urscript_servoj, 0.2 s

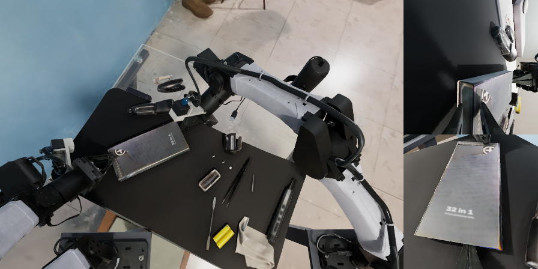R joints 39 159 137 -64 -55 -82, 328 128 17, -48 67 -56, 83 56 -3, 0. L joints 38 79 16 -8 53 -9, 235 326 27, 65 -49 -58, 29 -54 79, 20. Camera 118 85 587, 32 -2 -95, -1 -100 2
servoj([0.6758, 2.7674, 2.3933, -1.1221, -0.9549, -1.4302]) # right
rq_move(255) # right
servoj([0.6719, 1.3716, 0.2851, -0.1481, 0.9227, -0.1635]) # left
rq_move(201) # left

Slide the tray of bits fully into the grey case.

servoj([0.6419, 2.7442, 2.4420, -1.2219, -0.9695, -1.4882]) # right
servoj([0.6711, 1.3705, 0.2785, -0.1431, 0.9113, -0.1653]) # left
rq_move(138) # left
